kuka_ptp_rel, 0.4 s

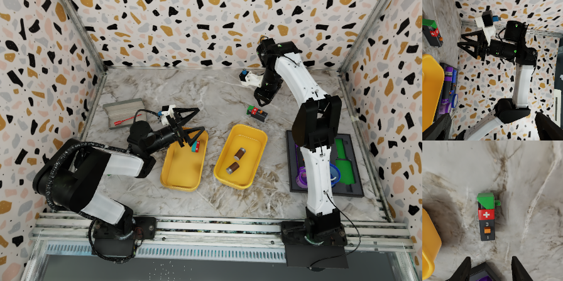R joints 16 137 134 -81 0 -41, 466 -169 116, 10 2 -99, 84 -54 7, 44. L joints -23 88 21 71 37 -101, 303 69 208, 51 -86 6, 9 13 99, 89. Camera -136 0 842, 50 3 -87, 3 -100 -2

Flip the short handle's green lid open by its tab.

R: PTP_REL {A1 0.10, A2 0.19, A3 -1.60, A4 1.38, A5 0.30, A6 0.41}
R: GRIP(45.1)
L: GRIP(90.1)
